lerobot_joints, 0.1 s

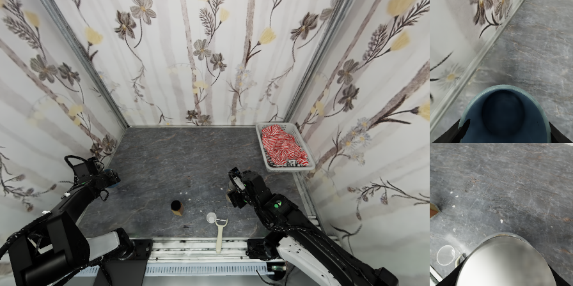R joints 35 47 34 -34 0 -1, 210 -156 148, 55 39 -74, 58 -81 1, 68. L joints 30 73 36 -12 0 -2, 290 469 99, 57 32 -76, 49 -87 0, 72. Camera -58 -59 804, 63 -1 -77, -1 -100 1
{"right_j1.pos": 35.2, "right_j2.pos": 47.5, "right_j3.pos": 34.4, "right_j4.pos": -34.5, "right_j5.pos": 0.1, "right_j6.pos": -0.7, "right_grip.pos": 71, "left_j1.pos": 29.7, "left_j2.pos": 73.1, "left_j3.pos": 35.6, "left_j4.pos": -11.6, "left_j5.pos": -0.1, "left_j6.pos": -1.7, "left_grip.pos": 76}

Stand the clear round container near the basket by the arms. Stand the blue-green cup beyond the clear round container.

{"right_j1.pos": 42.8, "right_j2.pos": 66.4, "right_j3.pos": 41.3, "right_j4.pos": -19.5, "right_j5.pos": 0.0, "right_j6.pos": -0.8, "right_grip.pos": 29, "left_j1.pos": 29.8, "left_j2.pos": 73.2, "left_j3.pos": 35.5, "left_j4.pos": -11.1, "left_j5.pos": 0.1, "left_j6.pos": -1.6, "left_grip.pos": 33}
